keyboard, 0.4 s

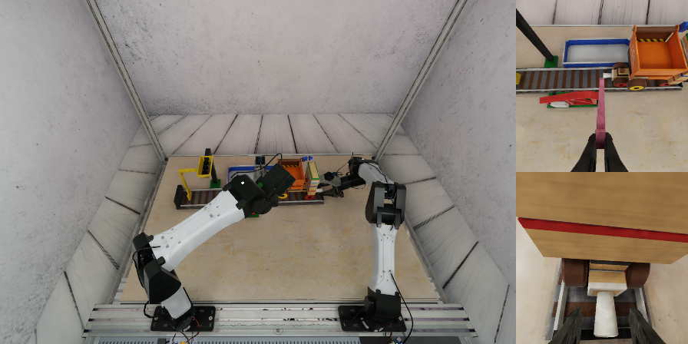R 279 838 620, -83 55 7, -3 -17 99, 43. L 1 596 435, -1 72 69, 100 0 1, 8. Camera 880, -1 75 66, 100 1 0

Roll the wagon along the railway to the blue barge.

R> f1 x7 L> r1 x8
